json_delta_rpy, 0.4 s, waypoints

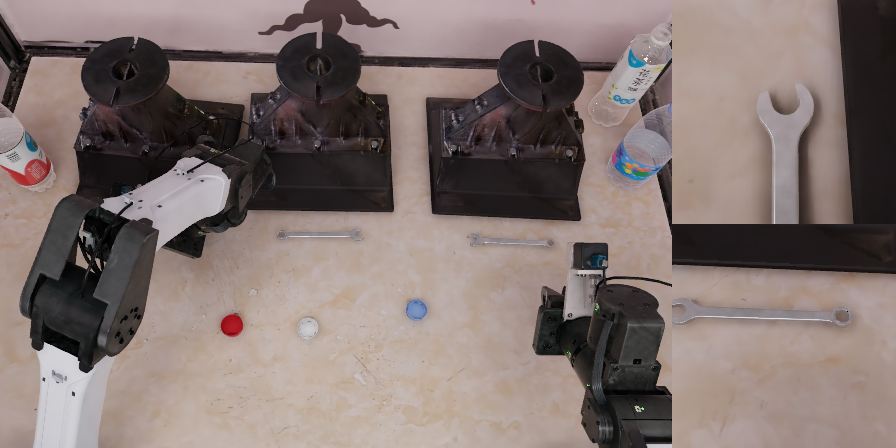R 268 -302 113, 77 0 -64, 1 -100 1, 26. L 400 262 20, 14 68 -72, 99 -11 9, 8. Camera 2 1 873, 43 -1 -90, 1 -100 2

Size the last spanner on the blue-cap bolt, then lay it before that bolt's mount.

{"right": {"position": {"x": -0.1, "y": 0.1, "z": -0.2}, "rotation": {"roll": 0.4, "pitch": 0.1, "yaw": 0.0}, "grip": 0.27}, "left": {"position": {"x": -16.0, "y": 22.5, "z": -2.3}, "rotation": {"roll": 5.3, "pitch": 3.2, "yaw": 2.1}, "grip": 0.00}}
